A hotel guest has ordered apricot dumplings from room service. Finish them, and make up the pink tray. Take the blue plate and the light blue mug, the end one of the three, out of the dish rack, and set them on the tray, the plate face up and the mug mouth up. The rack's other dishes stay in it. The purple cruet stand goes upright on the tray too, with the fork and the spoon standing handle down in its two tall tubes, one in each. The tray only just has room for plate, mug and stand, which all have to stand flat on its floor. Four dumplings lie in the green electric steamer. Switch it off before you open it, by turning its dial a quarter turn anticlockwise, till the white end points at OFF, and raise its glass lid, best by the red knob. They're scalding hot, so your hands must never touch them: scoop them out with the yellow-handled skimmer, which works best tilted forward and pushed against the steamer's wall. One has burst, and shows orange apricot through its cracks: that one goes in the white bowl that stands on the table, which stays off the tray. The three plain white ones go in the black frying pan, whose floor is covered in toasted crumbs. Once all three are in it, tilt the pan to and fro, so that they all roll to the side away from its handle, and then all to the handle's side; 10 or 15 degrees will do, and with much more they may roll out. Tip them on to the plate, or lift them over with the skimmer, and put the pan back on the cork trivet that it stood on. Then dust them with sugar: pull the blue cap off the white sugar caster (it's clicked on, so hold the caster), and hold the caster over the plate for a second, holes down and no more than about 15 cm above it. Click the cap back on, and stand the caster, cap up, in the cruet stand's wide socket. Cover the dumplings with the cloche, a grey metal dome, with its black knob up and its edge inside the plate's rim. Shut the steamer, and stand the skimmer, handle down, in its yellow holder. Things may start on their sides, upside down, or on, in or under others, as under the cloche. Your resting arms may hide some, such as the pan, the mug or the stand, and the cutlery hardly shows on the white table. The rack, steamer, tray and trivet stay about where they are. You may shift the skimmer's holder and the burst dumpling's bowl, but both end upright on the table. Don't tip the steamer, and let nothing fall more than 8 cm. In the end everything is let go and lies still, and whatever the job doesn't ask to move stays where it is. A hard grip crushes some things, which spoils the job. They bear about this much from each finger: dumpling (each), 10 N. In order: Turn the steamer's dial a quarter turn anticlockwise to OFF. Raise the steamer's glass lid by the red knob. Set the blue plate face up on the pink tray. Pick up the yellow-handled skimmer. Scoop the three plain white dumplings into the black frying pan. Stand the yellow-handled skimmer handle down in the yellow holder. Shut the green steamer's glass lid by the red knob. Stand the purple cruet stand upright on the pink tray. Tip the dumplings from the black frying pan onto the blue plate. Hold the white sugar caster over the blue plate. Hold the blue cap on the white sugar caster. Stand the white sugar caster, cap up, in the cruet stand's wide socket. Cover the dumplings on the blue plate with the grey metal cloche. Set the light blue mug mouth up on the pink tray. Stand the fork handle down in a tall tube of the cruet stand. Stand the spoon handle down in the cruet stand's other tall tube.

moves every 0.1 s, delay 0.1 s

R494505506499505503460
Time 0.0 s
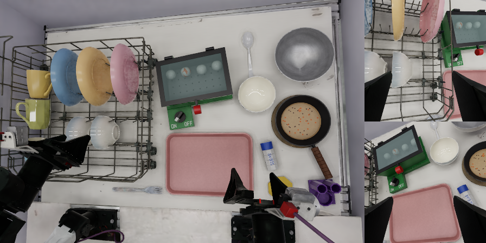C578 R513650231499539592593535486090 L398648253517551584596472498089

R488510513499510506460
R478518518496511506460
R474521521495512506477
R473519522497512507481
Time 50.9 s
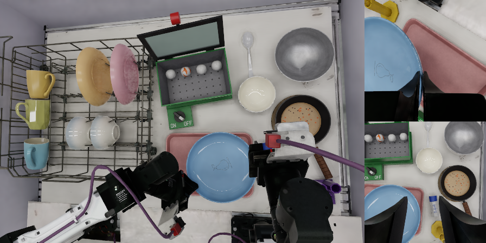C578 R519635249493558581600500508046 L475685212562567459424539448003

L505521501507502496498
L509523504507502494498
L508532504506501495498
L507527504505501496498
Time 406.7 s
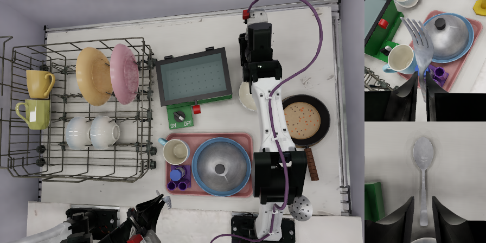C578 R518709322496577563600500507026 L455670209574532558552527419009

L522463507503498460492
L520467506503498462492
L515481504502499472492
L510487503501500480492
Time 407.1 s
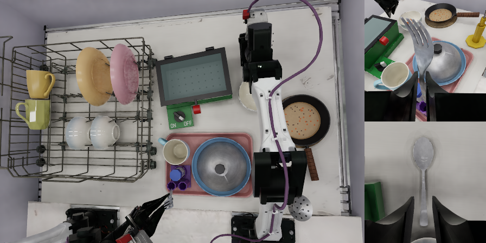C578 R518709322496577563600500507026 L460667211578509561560513421009

L506489502501501485492
L504492501501501488492
L503497501501501492492
L503500501500501494492
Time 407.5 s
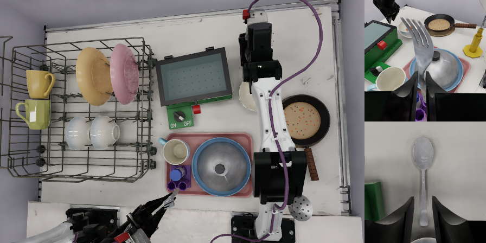C578 R518709322496577563600500507026 L461668211578504562561509422009

L503500501500501494492
L503502501500501494492
L502503501500501495492
L502499501500501495492
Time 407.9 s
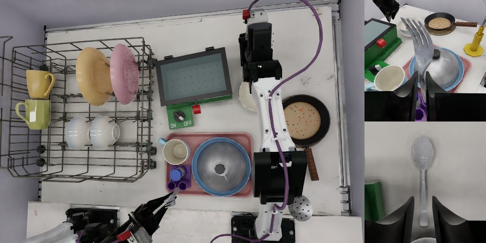C578 R518709322496577563600500507026 L461671211578504562561510422009

L503494500500501494492
L503493500501501493492
L503493500501501493492
L503493501501502494492
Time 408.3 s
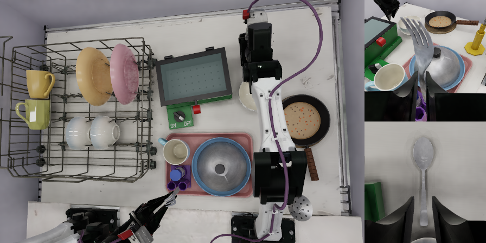C578 R518709322496577563600500507026 L461671211578504562562509422009

L502493500500502495492
L502492500500502495492
L502494498500502496492
L502496498
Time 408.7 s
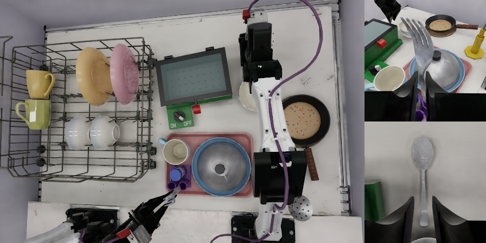C578 R518709322496577563600500507026 L461670212578500562562507422009

L502499498
hold
hold
L500502500
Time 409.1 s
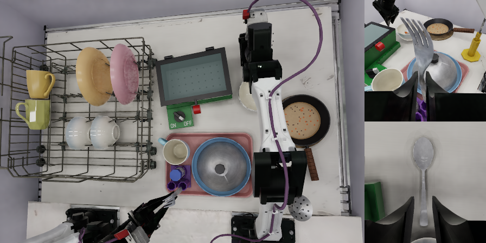C578 R518709322496577563600500507026 L461669211579499561561506421009

L500502500
L500502500
L499502500
L499502501
L499502501
L500502500
L500502500
L500502500
L500503500
L500504500
L499507501
L499510501
L499510501
L500506501
